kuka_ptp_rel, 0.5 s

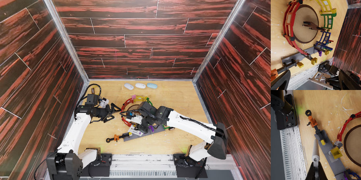R joints 59 88 77 -50 -20 -11, 143 45 202, -6 56 -83, 96 -19 -20, 7. L joints -1 66 56 -55 45 -32, 239 182 210, 26 -72 -64, 22 -60 76, 83. Camera -114 51 911, 62 0 -78, 0 -100 0

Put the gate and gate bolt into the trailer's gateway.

R: PTP_REL {A1 3.90, A2 4.77, A3 -1.46, A4 4.60, A5 11.33, A6 -2.76}
R: GRIP(0.0)
L: GRIP(83.7)
